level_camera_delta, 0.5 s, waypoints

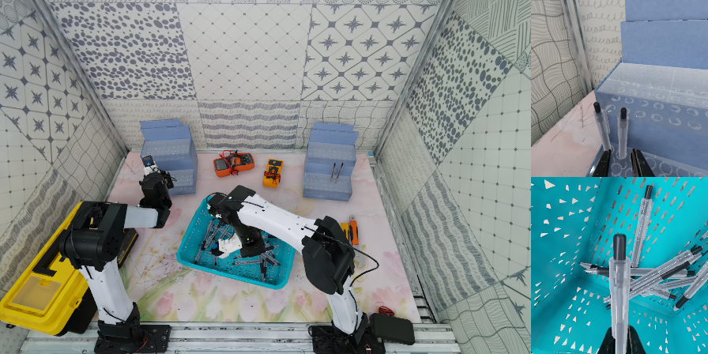R -23 768 331, 20 98 -6, -19 10 98, 9. L -411 745 632, -44 15 88, 90 6 44, 18. Camera 888, 0 78 63, 100 -1 0

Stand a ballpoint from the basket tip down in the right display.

R506457507515511515491 L500500500500500500499
